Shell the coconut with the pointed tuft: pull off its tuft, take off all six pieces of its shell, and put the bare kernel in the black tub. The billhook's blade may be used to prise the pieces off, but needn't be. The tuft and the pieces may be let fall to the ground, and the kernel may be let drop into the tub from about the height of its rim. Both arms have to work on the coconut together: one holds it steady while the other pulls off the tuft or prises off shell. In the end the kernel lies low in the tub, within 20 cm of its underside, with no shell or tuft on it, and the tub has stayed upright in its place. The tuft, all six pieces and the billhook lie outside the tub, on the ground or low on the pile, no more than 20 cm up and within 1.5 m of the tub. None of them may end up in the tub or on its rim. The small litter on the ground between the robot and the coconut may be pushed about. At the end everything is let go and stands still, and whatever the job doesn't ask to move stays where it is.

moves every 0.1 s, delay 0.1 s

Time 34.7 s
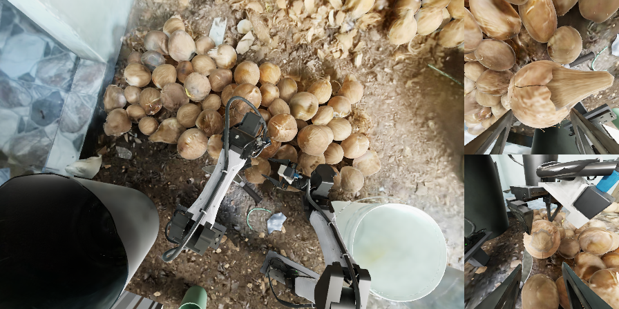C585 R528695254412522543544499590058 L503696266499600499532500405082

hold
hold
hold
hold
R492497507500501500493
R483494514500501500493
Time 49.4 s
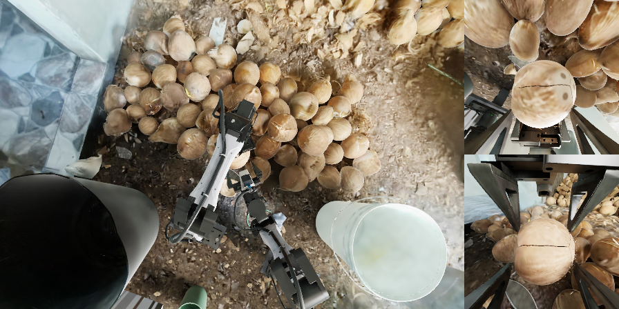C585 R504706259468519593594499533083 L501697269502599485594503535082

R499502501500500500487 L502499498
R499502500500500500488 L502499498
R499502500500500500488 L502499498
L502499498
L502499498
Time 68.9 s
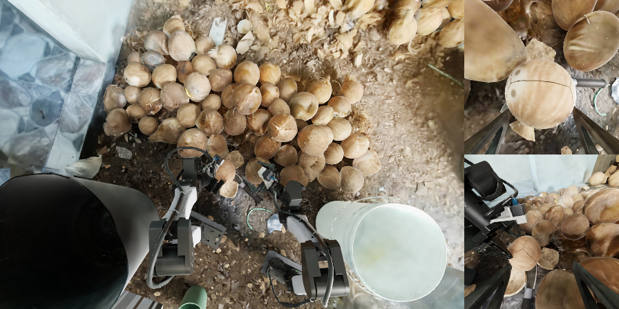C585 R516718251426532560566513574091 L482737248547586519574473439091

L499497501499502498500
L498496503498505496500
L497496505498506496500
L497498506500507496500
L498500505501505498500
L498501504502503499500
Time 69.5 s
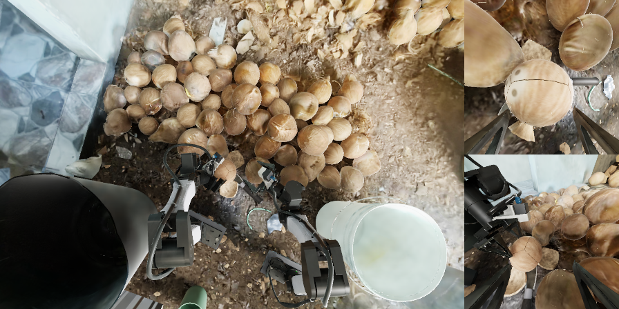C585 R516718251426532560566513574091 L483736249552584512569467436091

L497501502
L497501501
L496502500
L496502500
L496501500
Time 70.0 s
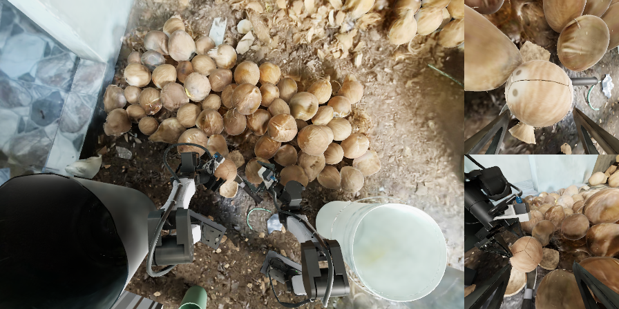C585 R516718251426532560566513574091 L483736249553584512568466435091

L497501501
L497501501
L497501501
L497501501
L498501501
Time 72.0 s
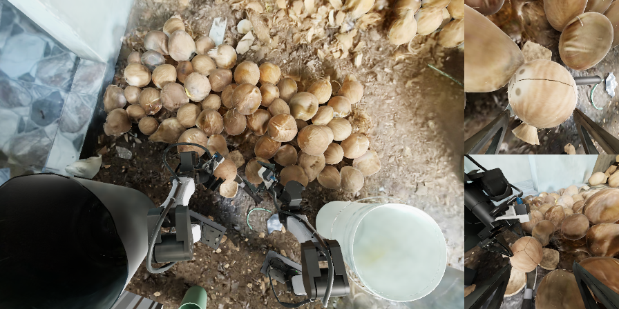C585 R516718251426532560566513574091 L483737250552584512567468433091

L503499502501508496500
L502499502501507497500
L502498501501505498500
L501498500500502498500
hold
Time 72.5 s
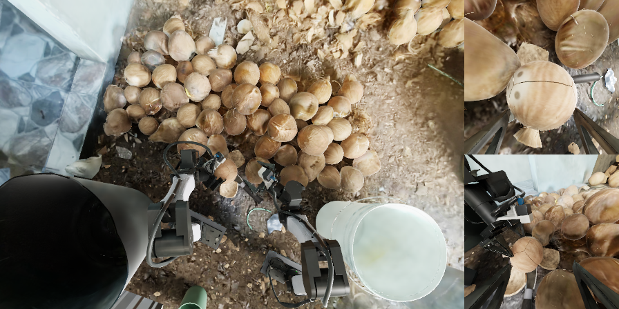C585 R516718251426532560566513574091 L484738250555583509561468428092

hold
hold
hold
L501498501
L501498501
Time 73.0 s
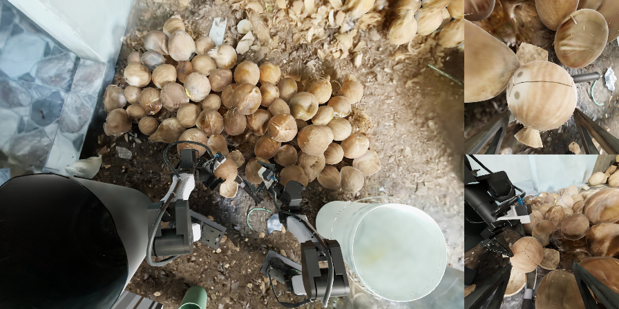C585 R516718251426532560566513574091 L484738251555583509561468427092

L501498501
hold
hold
hold
L499501499
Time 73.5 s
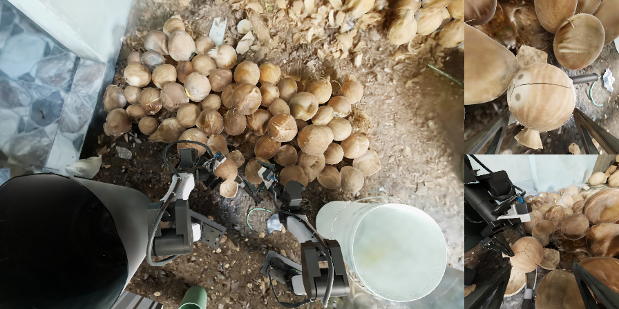C585 R516718251426532560566513574091 L484737251556582509560467427092

L499501499
L499501499500500501474
L499501499500500501474
L499500498499500501479
L499500498499500501480
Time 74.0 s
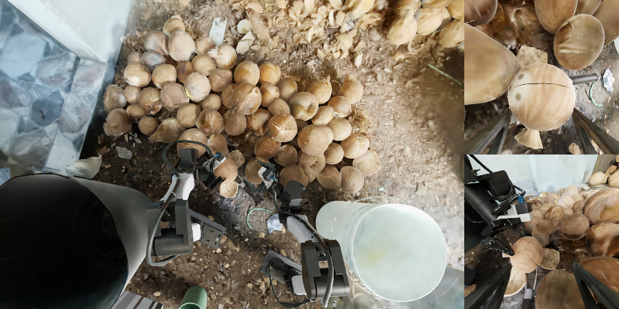C585 R516718251426532560566513574091 L484737251556582509560467427087

L498497498499499502480
L497493498499498503490
L499486496497494508482
L502479495495490512484
L509473501494485518485
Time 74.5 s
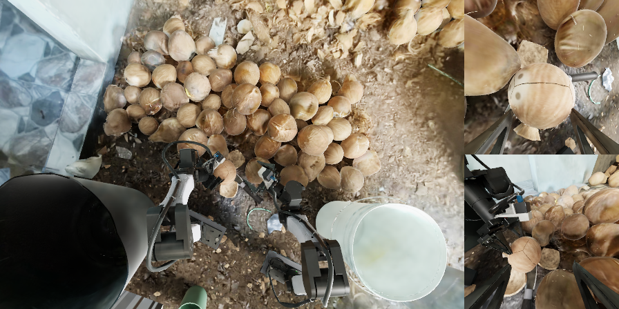C585 R516718251426532560566513574091 L482735248548587506566469432081

L516468507493480520485
L520467515493475524485
L520467523495471526490
L517471526497469527490
L515477526497469527490
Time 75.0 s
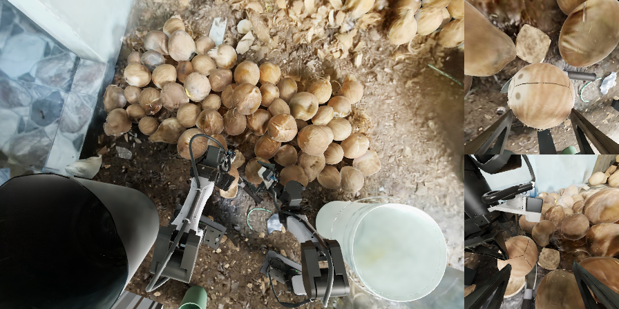C585 R516718251426532560566513574091 L490726247519598498583482447081

L508486520499476519490
L502492516503484511490
L500492513506491505490
L500492510505495503490
L501492509505497502490
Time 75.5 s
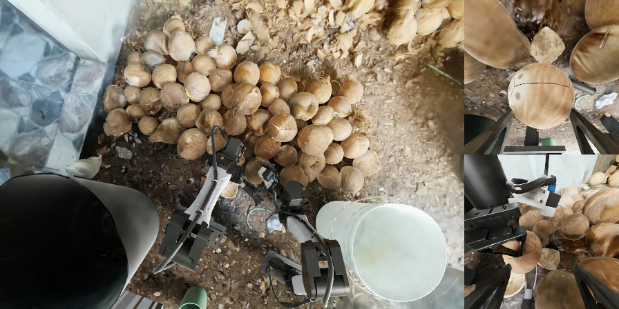C585 R516718251426532560566513574091 L493724251501600494594497467081

L502492509504499502490
L502493508504500501490
L502495506503500500490
L501498502
L501498501
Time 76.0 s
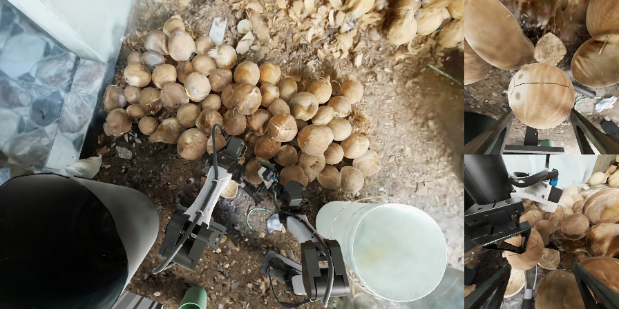C585 R516718251426532560566513574091 L493722253499600497595500469081

L501498501
L501498501
L501498501
L501498501
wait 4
R501498497500502500500 L502494503501492500490
R502496494501505500500 L504490505500484500490
R501492489503511500500 L506484509499472500490
R499489485503515500500 L507481511499462501490
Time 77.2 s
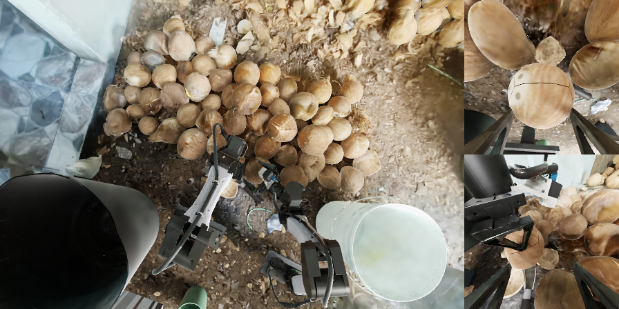C585 R517717251429531564569510572091 L494718255500600498598500480081

R493486482502521501500 L509479514497451502490
R492486483502526501500 L511479515496442503490
R492487485501531501500 L511481517494434504490
R494488489502534501500 L511481517494429505490
R496487495503536501500 L511482517494428506490
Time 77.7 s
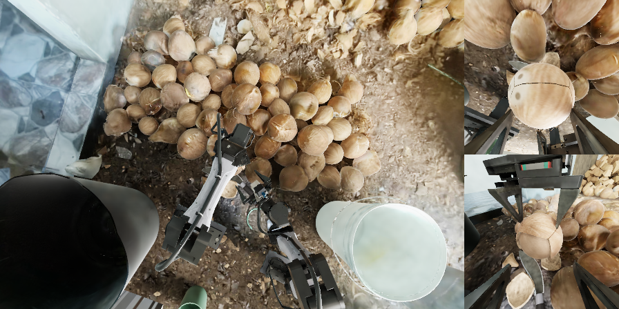C585 R509712243444527578582505557091 L497706261499600496592503539081

R498488500504538501500 L511483516494428507490
R500487504504539500500 L510488514494433508490
R499485509505539500500 L509492512494437508490
R501483513507536500500 L507498508494446508490
R503487513506533500500 L505501506494453508490
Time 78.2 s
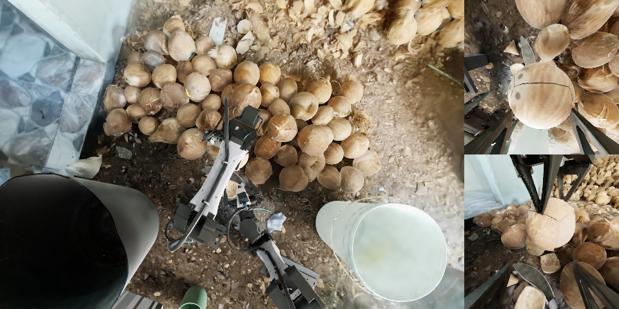C585 R500708243477524594597501524091 L501695267497599490535511593081

R507496510503527498500 L503506502494468506490
R506498508503522498500 L502510500495481504490
R506498504502515499500 L500511497495490503490
R505502501501509500500 L500511496495495502490
R504503499501505500500 L500511496494497502490
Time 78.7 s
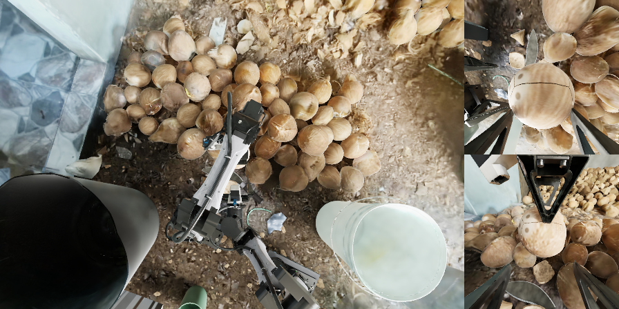C585 R500705247503520598600497497091 L502693269496599488503512599081

R500503499500503501500 L500511496494498502490
R499503499 L500510497495499501490
R498503499 L500506499
R498503499 L500502499
R499503499 L500502499
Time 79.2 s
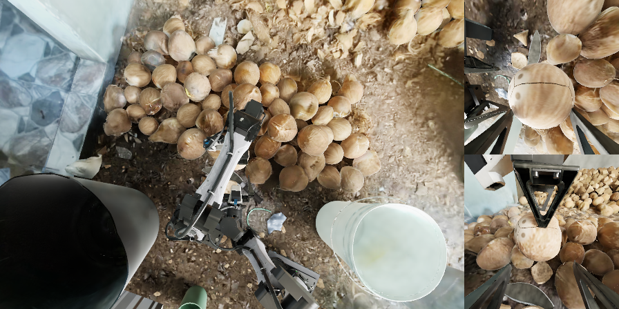C585 R501705247507519598600498494091 L502696269495599484501516599081

R499501500 L499502499
L499502499
hold
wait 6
R500500510
R501501520
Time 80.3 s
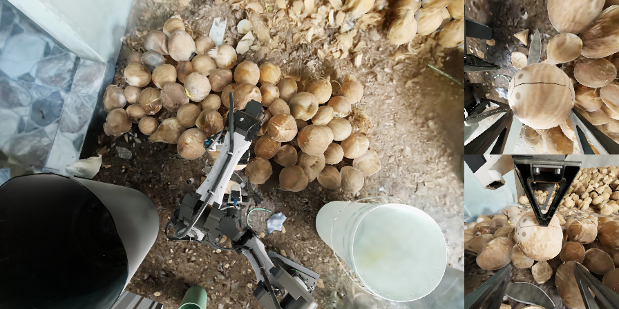C585 R501705247507520598600498493091 L502696269495599484501516599081

R502502527
R505504529
R504505524
R502504519
R501503513500498498500
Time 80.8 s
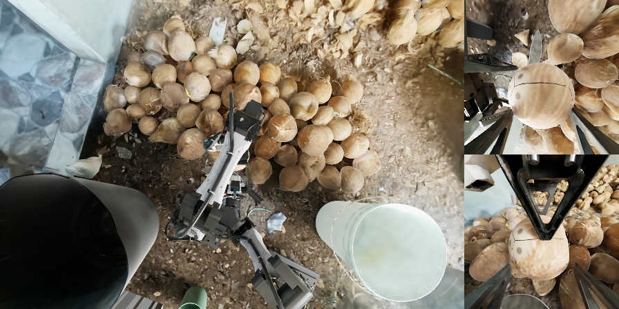C585 R500706256508519598600500492091 L502696268495598483501517599081

R502501509
R503501506
R503499505
R503498505
R503498505
